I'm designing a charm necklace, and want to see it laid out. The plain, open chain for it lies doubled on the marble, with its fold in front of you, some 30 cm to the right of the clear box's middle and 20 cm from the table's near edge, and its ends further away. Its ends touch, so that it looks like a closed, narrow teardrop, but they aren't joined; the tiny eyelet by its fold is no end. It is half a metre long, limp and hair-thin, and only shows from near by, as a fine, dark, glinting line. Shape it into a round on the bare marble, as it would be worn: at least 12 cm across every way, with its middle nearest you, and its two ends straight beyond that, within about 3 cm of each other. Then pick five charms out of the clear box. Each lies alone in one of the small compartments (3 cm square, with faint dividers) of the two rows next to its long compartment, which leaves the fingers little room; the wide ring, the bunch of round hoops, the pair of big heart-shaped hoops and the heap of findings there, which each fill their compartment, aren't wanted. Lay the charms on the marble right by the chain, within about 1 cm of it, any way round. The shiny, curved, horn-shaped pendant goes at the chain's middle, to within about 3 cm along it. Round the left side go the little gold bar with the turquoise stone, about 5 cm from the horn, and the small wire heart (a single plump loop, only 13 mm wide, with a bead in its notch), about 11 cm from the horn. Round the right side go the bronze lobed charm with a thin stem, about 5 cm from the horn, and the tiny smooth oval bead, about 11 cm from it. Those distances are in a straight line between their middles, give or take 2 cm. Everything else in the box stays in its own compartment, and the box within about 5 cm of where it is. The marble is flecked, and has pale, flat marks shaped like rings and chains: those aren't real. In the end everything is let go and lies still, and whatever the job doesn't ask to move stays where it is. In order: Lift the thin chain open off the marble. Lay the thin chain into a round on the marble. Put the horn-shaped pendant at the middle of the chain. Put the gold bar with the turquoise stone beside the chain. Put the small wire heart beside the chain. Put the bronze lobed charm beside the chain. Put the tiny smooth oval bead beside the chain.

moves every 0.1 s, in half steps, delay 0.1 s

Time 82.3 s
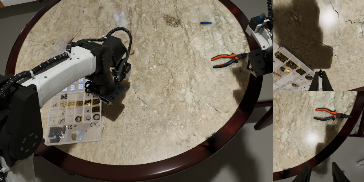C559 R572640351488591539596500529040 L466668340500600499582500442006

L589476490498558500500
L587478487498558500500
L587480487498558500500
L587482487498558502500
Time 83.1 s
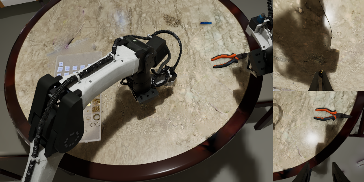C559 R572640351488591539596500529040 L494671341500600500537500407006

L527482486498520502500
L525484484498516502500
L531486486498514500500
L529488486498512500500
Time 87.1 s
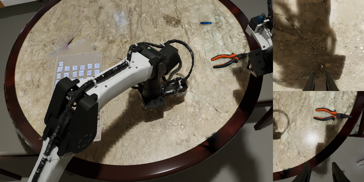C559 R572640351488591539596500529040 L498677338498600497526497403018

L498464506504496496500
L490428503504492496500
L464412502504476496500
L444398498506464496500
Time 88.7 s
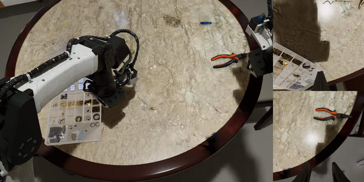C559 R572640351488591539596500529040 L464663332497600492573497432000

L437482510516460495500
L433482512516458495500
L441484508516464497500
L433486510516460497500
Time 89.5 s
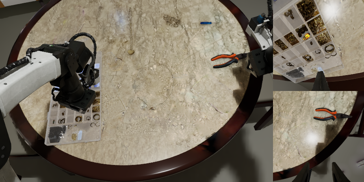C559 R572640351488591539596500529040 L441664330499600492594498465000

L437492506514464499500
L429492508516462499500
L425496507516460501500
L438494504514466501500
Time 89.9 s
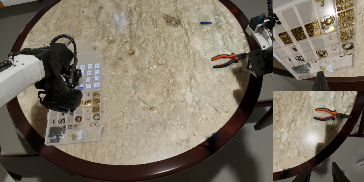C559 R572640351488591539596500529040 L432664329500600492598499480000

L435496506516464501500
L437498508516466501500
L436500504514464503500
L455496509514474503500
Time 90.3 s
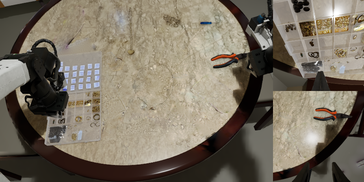C559 R572640351488591539596500529040 L422666328501600492600499497000

L465498510516484503500
L469500508514492503500
L464502506514492503500
L465500510514494503500
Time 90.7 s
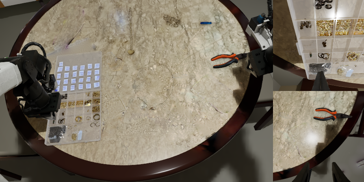C559 R572640351488591539596500529040 L416668328501600492600499505000

L475496510514498503500
L485500511514500503500
L489504509512500503500
L492508507512500503500
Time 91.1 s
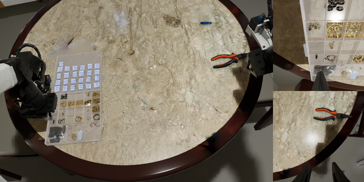C559 R572640351488591539596500529040 L414669328502600493600499507000

L492510507512500503500
L492514507512498503500
L491508509512498503500
L491504511510498503500
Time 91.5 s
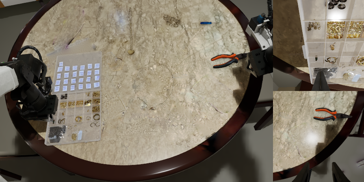C559 R572640351488591539596500529040 L414671327502600494600499506000

L491500511510498503500
L491500509510498503500
L491500509510498503500
L492500507510498503500
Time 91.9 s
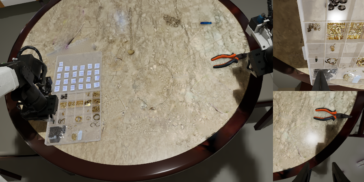C559 R572640351488591539596500529040 L414671328502600495600499506000

L492498505508498503500
L494494506506500502500
L496490506506500502500
L496492504
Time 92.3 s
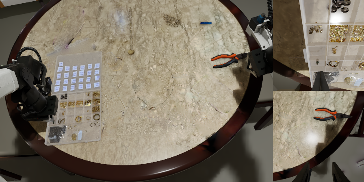C559 R572640351488591539596500529040 L413672328501600497600499507000

L496494502
hold
hold
hold
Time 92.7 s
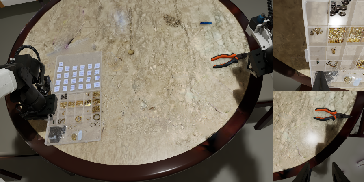C559 R572640351488591539596500529040 L413671329501600499600499507000

L496508498
L492516497498504500500
L494522498
L496526500
L500526500
L500528500
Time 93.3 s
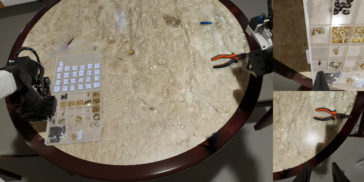C559 R572640351488591539596500529040 L412672329501600499600499506000

L500528500
L500530500
L500528500
L500528496
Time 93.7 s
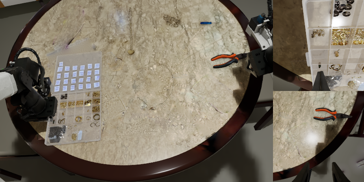C559 R572640351488591539596500529040 L412674329501600501600499505000

L498526494494500500500
L498524494494500500500
L498522496494500500514
L500520496494500500514
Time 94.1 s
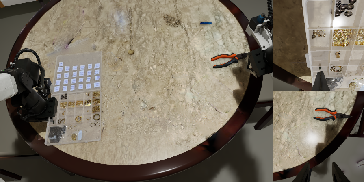C559 R572640351488591539596500529040 L412675329501600501600499505003

L500518496494500500510
L500512498
L500504500
hold
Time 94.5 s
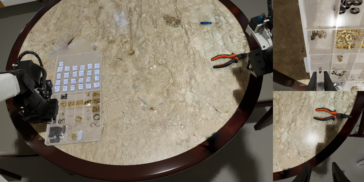C559 R572640351488591539596500529040 L412677329501600499600499505013

L500504500
L500508500
L500510500
L500512498
L500510498
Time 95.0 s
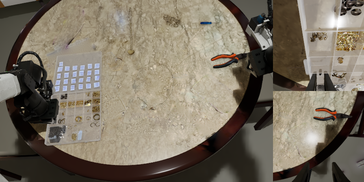C559 R572640351488591539596500529040 L412678329501600499600499505013

L500508498
L500508498
L500508496
L500508494498500500495
L500508494498500500495
L500508494498500500495
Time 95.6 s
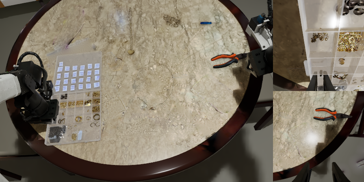C559 R572640351488591539596500529040 L411678329500600499600500506007

L504508494498500500495
L504506494498500500495
L504506494
L504506494
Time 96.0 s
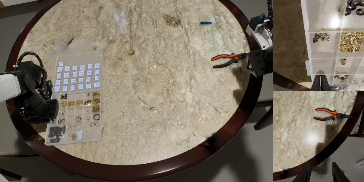C559 R572640351488591539596500529040 L411678329500600499600500506003

L504506494
L504506494498500498507
L504506494
L504488494
L504468494
L504446494
L504424498
L504426500
L504432504
L504446502
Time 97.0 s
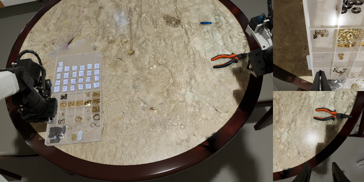C559 R572640351488591539596500529040 L411675328500600497600500506003

L504454502
L502454506
L501454508506500500500
L503460510506500500500
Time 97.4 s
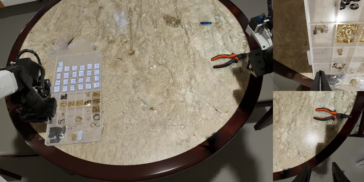C559 R572640351488591539596500529040 L411673328500600496600500506003

L502474506
L502492498
L502500496
L502502498
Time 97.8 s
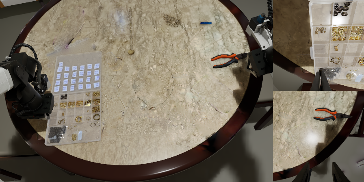C559 R572640351488591539596500529040 L411668329500600498600500506003

hold
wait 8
L516494507500496500500
L531486510500492500500
L557480516500484500500
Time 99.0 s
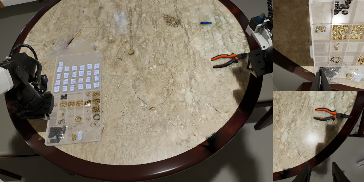C559 R572640351488591539596500529040 L412668329500600499600500507003

L577480515498480500500
L568488506496480500500
L568496504494476500500
L568502502492472499500
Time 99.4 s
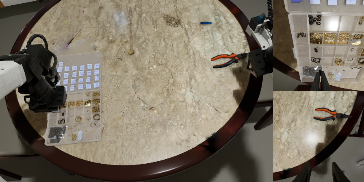C559 R572640351488591539596500529040 L423664333500600502599500511003

L580504507492470499500
L588510510490470499500
L586514507488468501500
L584516507488466501500
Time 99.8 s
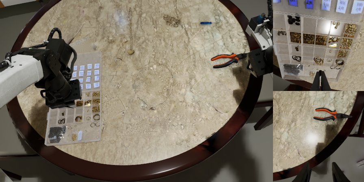C559 R572640351488591539596500529040 L438662336501600503597498523003

L554516499490474503500
L552516499490474503500
L558516502490472503500
L573518511490470503500
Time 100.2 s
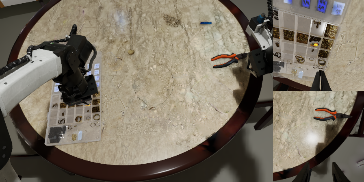C559 R572640351488591539596500529040 L447662338502600502594498533003

L558520502490478503500
L556520498490478505500
L556522500490474505500
L572522507490472505500
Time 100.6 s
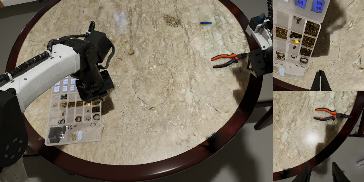C559 R572640351488591539596500529040 L459662341502600503591497542003

L552524499490480507500
L552528497490478507500
L554528497488476507500
L568530504490474507500
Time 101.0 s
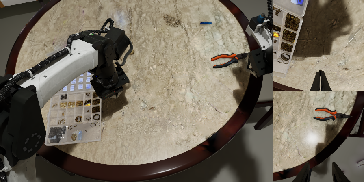C559 R572640351488591539596500529040 L470662344503600503587496550003

L570536502490476507500
L559540494487476509500
L543540493487478509500
L523536491487482509500
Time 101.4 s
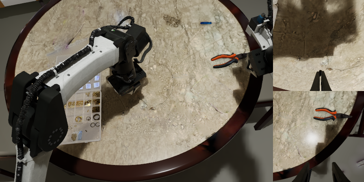C559 R572640351488591539596500529040 L483664347504600503581495558003

L515538489489486509500
L513538489489490509500
L513542489489494509500
L511542489489496509500
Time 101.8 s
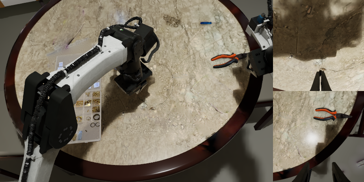C559 R572640351488591539596500529040 L487665348504600503577496563003

L503544486489498509500
L497544486491498509500
L495542488491498509500
L495546488491500509500
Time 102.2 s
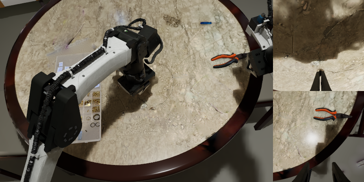C559 R572640351488591539596500529040 L489667348503600502577496564003

L495550488492500507500
L495550488492500507500
L495548488492500507500
L497546490494500508500
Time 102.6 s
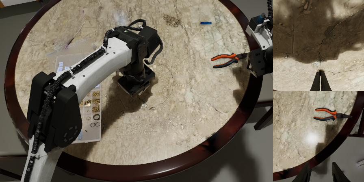C559 R572640351488591539596500529040 L488667348503600501576497564003

L497546490494500508500
L497546490494500508500
L497546490494500508500
L497540492494500508500
L498526494496500504500
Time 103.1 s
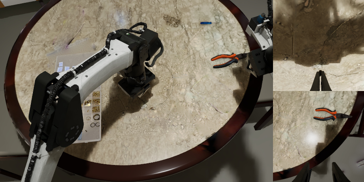C559 R572640351488591539596500529040 L488672346501600498577501564003

L498508500
hold
L500494502
L500494502
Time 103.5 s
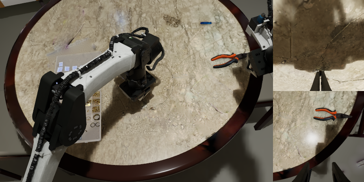C559 R572640351488591539596500529040 L488674346500600497577502564003

L500494502
L500494502
L500494502
L498494502
L500494502
L500494502
L500494502
L498500500
L498504500
L498510500
L498514500
L498518500
L498518502
L498518502
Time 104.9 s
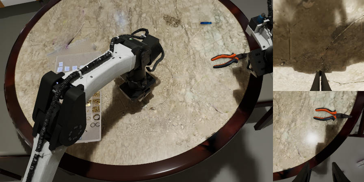C559 R572640351488591539596500529040 L488675346500600497577502564003

L498518502
L498516500
L498516500
L498514500500500502514
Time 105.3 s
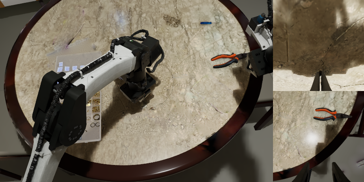C559 R572640351488591539596500529040 L488677346500600498577501564003

L498512500500500502511
L498508500500500502506
L498506500
L492470497500504502500
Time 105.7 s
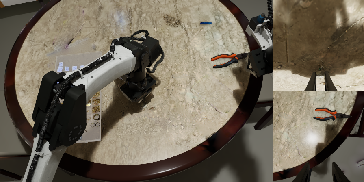C559 R572640351488591539596500529040 L488677346500600498577501564014

L488434497500508502500
L467406490500520502500
L447384483500530500500
L424396469500538502495
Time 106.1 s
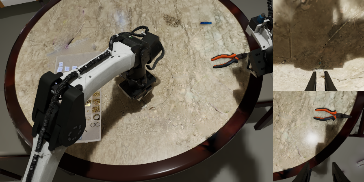C559 R572640351488591539596500529040 L488671346500600498579501561014

L404414466500540502495
L402446464498538504495
L406472464498538504495
L410488468500540502495
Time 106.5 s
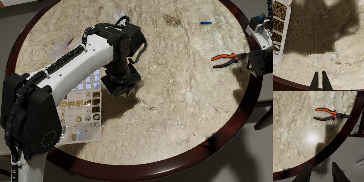C559 R572640351488591539596500529040 L476660341500600498588501548004

L417490475502540500500
L421488487508540497500
L422490491510542495500
L425494489510542495500
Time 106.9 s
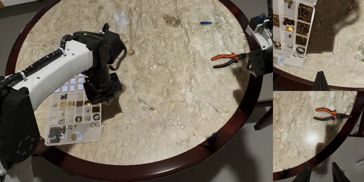C559 R572640351488591539596500529040 L462661335498600493594504534000

L424500491510542495500
L428506491512540495500
L434508494512538497500
L450512499512530497500
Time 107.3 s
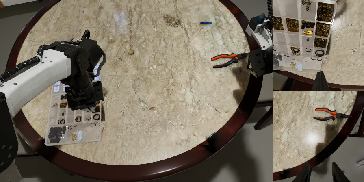C559 R572640351488591539596500529040 L448664330499600493599502517000

L464514506512524497500
L473516508512518497500
L477512509510514499500
L485504511510510499500
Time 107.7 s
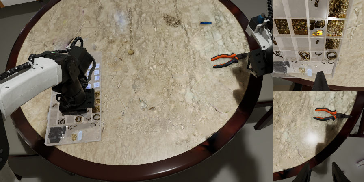C559 R572640351488591539596500529040 L443668329500600493600501509000

L491498511510508499500
L491502509510506499500
L492506507508504499500
L492506505508502499500
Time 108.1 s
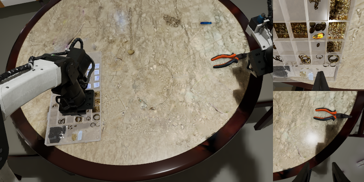C559 R572640351488591539596500529040 L443669329500600495600500507000

L492508507508502499500
L494510508508502501500
L494506508506502500500
L494502508506502500500
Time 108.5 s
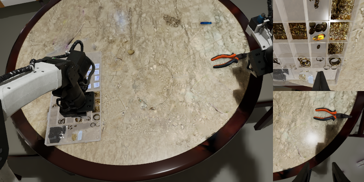C559 R572640351488591539596500529040 L443671329500600496600500507000

L492500505
L492500503
L492500503
L492500503
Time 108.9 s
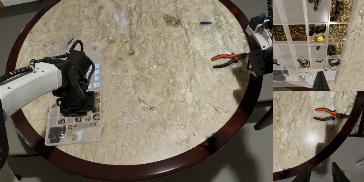C559 R572640351488591539596500529040 L443671330501600497600500507000

L492500503
L494498504
L496496504
L498494502
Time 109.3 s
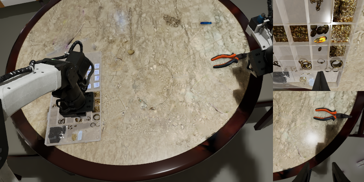C559 R572640351488591539596500529040 L442672330500600497600500506000

L500494502
L500494500
hold
hold
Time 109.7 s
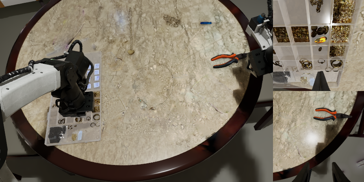C559 R572640351488591539596500529040 L442671330500600498600500506000

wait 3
L500508500
L500514502500498500500
L500520504
L500524504
